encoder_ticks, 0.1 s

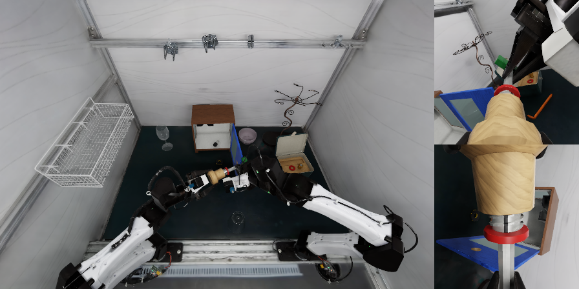R joints 56 69 69 -33 17 -73, 244 -27 292, 69 50 -52, 48 23 85, 12. L joints -34 42 26 17 28 24, 204 74 285, 47 -88 1, -81 -43 -40, 54. Camera -130 65 883, 64 -1 -77, -1 -100 1
2686,2834,2828,1668,2241,1217,12,1656,2531,2340,2241,2366,2317,54

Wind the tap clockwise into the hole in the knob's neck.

2659,2926,2985,1421,2129,1267,0,1647,2532,2341,2248,2349,2764,12
